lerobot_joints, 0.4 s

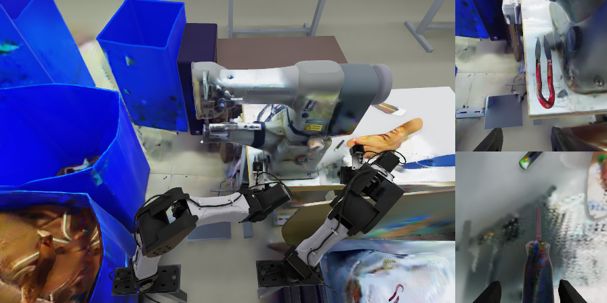R joints -50 109 67 -21 -24 -38, 332 -509 33, 57 -4 -82, -10 -99 -3, 51. L joints -68 111 74 -23 -43 -51, 277 -135 82, 77 -7 -63, -10 -100 -1, 44. Camera -121 -22 891, 56 -3 -83, -5 -100 0
{"right_j1.pos": -49.8, "right_j2.pos": 109.1, "right_j3.pos": 66.7, "right_j4.pos": -21.2, "right_j5.pos": -23.7, "right_j6.pos": -38.3, "right_grip.pos": 56, "left_j1.pos": -67.8, "left_j2.pos": 111.3, "left_j3.pos": 73.7, "left_j4.pos": -23.3, "left_j5.pos": -42.8, "left_j6.pos": -51.0, "left_grip.pos": 48}

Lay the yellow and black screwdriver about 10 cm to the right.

{"right_j1.pos": -49.5, "right_j2.pos": 110.9, "right_j3.pos": 66.8, "right_j4.pos": -18.6, "right_j5.pos": -21.5, "right_j6.pos": -37.4, "right_grip.pos": 55, "left_j1.pos": -67.8, "left_j2.pos": 111.3, "left_j3.pos": 73.7, "left_j4.pos": -23.3, "left_j5.pos": -42.8, "left_j6.pos": -51.0, "left_grip.pos": 48}
